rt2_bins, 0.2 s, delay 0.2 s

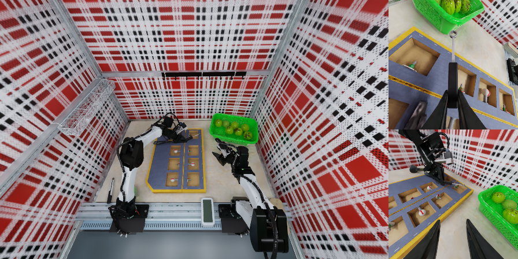R 302 -204 181, 70 63 -33, 69 -71 11, 43. L 441 3 105, 3 -78 -63, -86 -34 38, 16. Camera -123 -76 892, 65 1 -76, 0 -100 -1

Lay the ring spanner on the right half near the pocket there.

0 130 127 126 124 125 124 134 142 120 122 139 105 103 255
